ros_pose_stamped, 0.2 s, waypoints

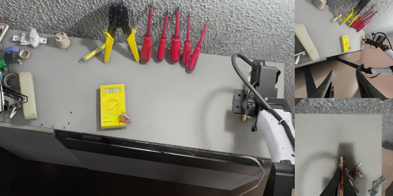R 463 -270 27, 42 -1 -91, 4 -100 3, 7. L 292 304 194, 37 -65 -67, 6 -70 71, 50. Camera 76 -56 1023, 32 6 -94, 19 -98 0
right_pose: {position: {x: 0.4631, y: -0.2699, z: 0.0268}, orientation: {x: 0.977, y: 0.020, z: 0.213, w: 0.009}}
right_gripper: {position: 0.0068}
left_pose: {position: {x: 0.2921, y: 0.3039, z: 0.1935}, orientation: {x: 0.907, y: 0.101, z: 0.164, w: 0.374}}
left_gripper: {position: 0.0499}

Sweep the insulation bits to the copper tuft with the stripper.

right_pose: {position: {x: 0.4307, y: -0.2214, z: 0.0595}, orientation: {x: 0.977, y: 0.024, z: 0.211, w: 0.008}}
right_gripper: {position: 0.0000}
left_pose: {position: {x: 0.2920, y: 0.3043, z: 0.1937}, orientation: {x: 0.908, y: 0.100, z: 0.161, w: 0.373}}
left_gripper: {position: 0.0502}
